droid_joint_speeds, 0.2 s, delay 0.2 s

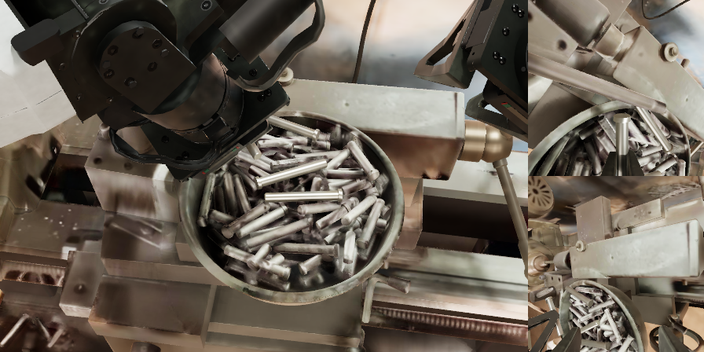R joints 13 72 83 -64 -19 40, 286 -186 295, 48 45 -76, -19 -78 -59, 56. L joints -54 103 109 -70 -14 -83, 278 -9 253, 45 -20 -87, 43 -81 41, 7. Camera -65 -38 683, 56 1 -83, 0 -100 -2

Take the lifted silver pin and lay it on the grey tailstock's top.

[0.41, 0.03, -0.16, 0.49, 0.22, 0.56, 0.40, 0.25, -0.21, -0.31, 0.37, 0.69, 0.55, 1.00]
